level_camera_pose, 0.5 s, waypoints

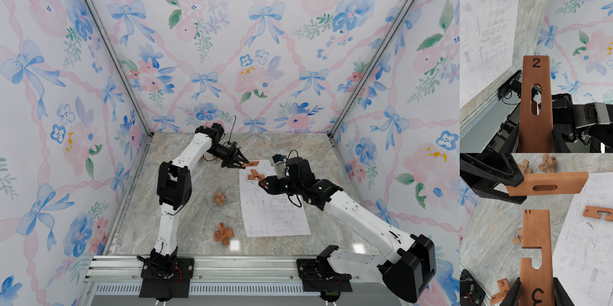R 138 673 390, -63 64 45, 78 51 37, 27. L 67 666 481, 89 34 -31, 42 -87 25, 27. Camera 879, 0 78 63, 100 -1 0
R535668348437564545578551537027 L517666370589534469542413525027

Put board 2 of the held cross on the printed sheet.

R538681356439573531566525571017 L520684385580555478539423450017
